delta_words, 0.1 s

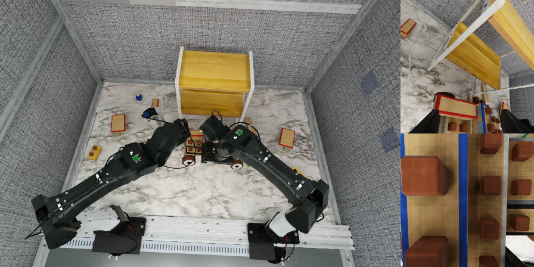R 60 773 318, -21 96 17, 98 21 1, 63. L -66 672 392, 23 50 83, 76 -63 16, 66. Camera 981, 2 88 48, 100 -2 0

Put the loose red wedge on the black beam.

R left 15 down 40 near 23 tipaway 7 cw 6 tipright 12 close 41 L left 49 down 70 away 13 tipnear 8 cw 10 tipleft 25 open 1
